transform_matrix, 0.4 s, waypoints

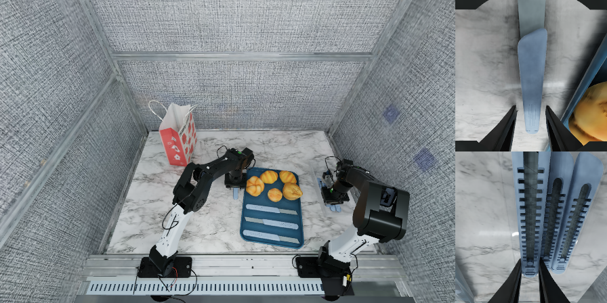R 259 -400 26, 0 0 -100, -2 -100 0, 24. L 343 25 13, -1 -1 -100, -3 -100 1, 45. Camera -133 60 876, 63 0 -77, 0 -100 0
right matrix: 1.000 -0.018 -0.004 0.259 -0.018 -1.000 -0.003 -0.400 -0.004 0.003 -1.000 0.026; gripper: 0.024
left matrix: 0.999 -0.035 -0.011 0.343 -0.035 -0.999 -0.005 0.025 -0.011 0.006 -1.000 0.013; gripper: 0.045

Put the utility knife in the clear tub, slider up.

right matrix: 1.000 -0.009 -0.026 0.254 -0.009 -1.000 0.000 -0.397 -0.026 0.000 -1.000 0.017; gripper: 0.039
left matrix: 0.999 -0.035 -0.011 0.343 -0.035 -0.999 -0.005 0.025 -0.010 0.006 -1.000 0.015; gripper: 0.000
